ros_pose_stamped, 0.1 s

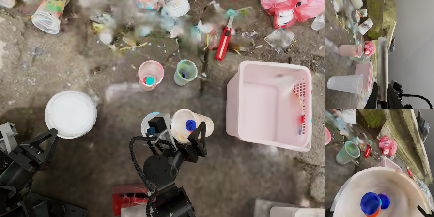R 381 -48 256, 94 -21 -28, 10 -60 79, 84. L 246 268 243, 96 -29 -3, 4 5 100, 13. Camera 279 99 856, 20 -11 -98, 32 -93 17
right_pose: {position: {x: 0.3807, y: -0.0480, z: 0.2560}, orientation: {x: 0.744, y: 0.291, z: 0.498, w: 0.337}}
right_gripper: {position: 0.0835}
left_pose: {position: {x: 0.2461, y: 0.2679, z: 0.2428}, orientation: {x: 0.562, y: 0.444, z: 0.399, w: 0.573}}
left_gripper: {position: 0.0135}

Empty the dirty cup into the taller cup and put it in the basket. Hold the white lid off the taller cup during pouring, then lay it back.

right_pose: {position: {x: 0.3851, y: -0.0311, z: 0.2735}, orientation: {x: 0.724, y: 0.276, z: 0.510, w: 0.373}}
right_gripper: {position: 0.0816}
left_pose: {position: {x: 0.2384, y: 0.2671, z: 0.2590}, orientation: {x: 0.565, y: 0.432, z: 0.411, w: 0.570}}
left_gripper: {position: 0.0123}
